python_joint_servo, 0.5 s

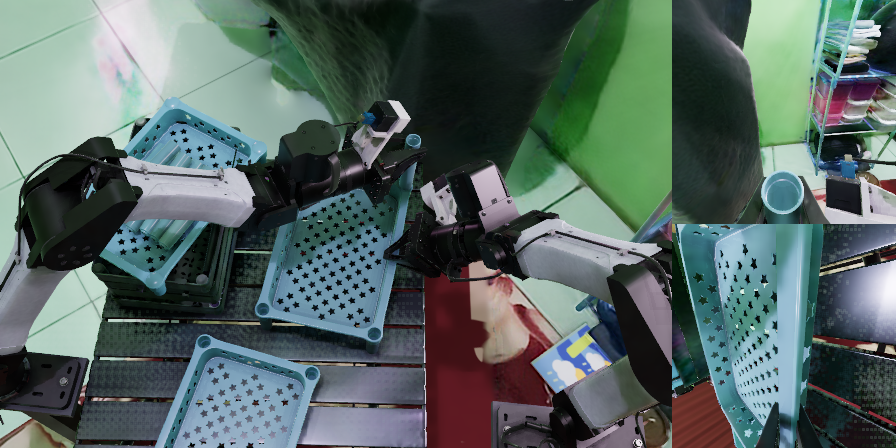R joints 34 87 38 -7 -33 51, 227 -136 66, 9 72 -69, -8 -69 -72, 11. L joints -57 130 88 33 0 0, 352 -150 166, 54 -83 -16, -84 -54 0, 20. Camera -220 -93 988, 47 5 -88, 11 -99 0
right.servo_j([0.588, 1.516, 0.667, -0.120, -0.572, 0.890])
right.gripper.move(0.011)
left.servo_j([-1.001, 2.272, 1.532, 0.584, -0.008, -0.006])
left.gripper.move(0.020)

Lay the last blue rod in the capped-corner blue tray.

right.servo_j([0.588, 1.533, 0.653, -0.203, -0.537, 0.879])
right.gripper.move(0.000)
left.servo_j([-0.999, 2.242, 1.542, 0.619, -0.005, -0.008])
left.gripper.move(0.000)
